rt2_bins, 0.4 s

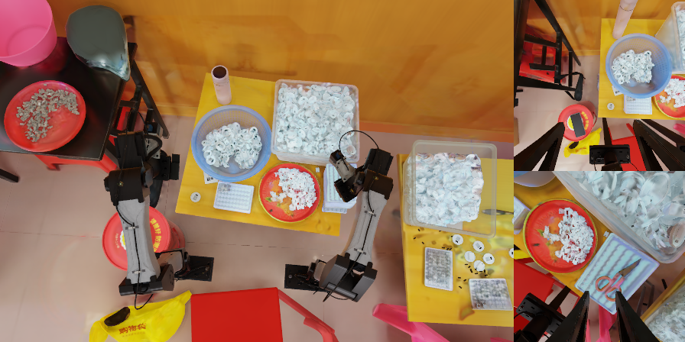R 295 -276 171, 27 18 -95, 61 -79 2, 36. L 276 271 314, 50 1 -87, 0 -100 -1, 92. Camera -16 -22 1238, 30 2 -96, 9 -100 1

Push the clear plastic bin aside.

0 151 190 117 137 111 47 157 128 128 128 128 128 128 0
